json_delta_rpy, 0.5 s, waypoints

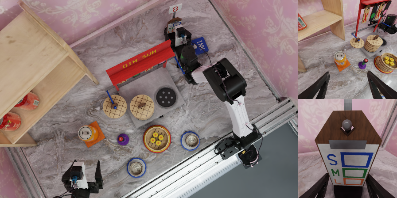R 571 -320 60, 97 -21 -13, -22 -98 -1, 75. L 239 259 242, 73 -46 -50, -53 -84 0, 79. Camera 186 39 1144, 15 -9 -98, -51 -86 0

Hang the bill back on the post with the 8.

{"right": {"position": {"x": -164.7, "y": -24.6, "z": 78.2}, "rotation": {"roll": -0.7, "pitch": 7.3, "yaw": 13.0}}, "left": {"position": {"x": 0.0, "y": 0.0, "z": -0.1}, "grip": 0.85}}
